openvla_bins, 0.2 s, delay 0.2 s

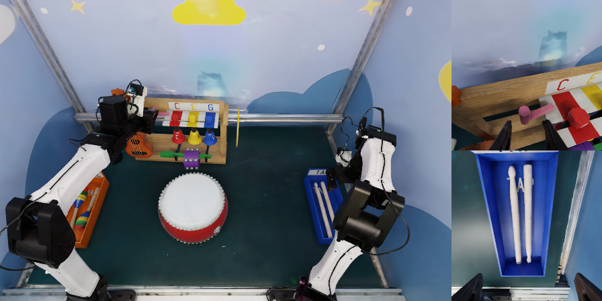R 397 128 857, -1 64 77, 100 1 1, 95. L -253 -130 858, 27 -47 84, 95 24 -18, 35. Camera 893, 1 -64 -77

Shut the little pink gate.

128 128 128 128 128 128 255 128 128 129 128 128 127 91
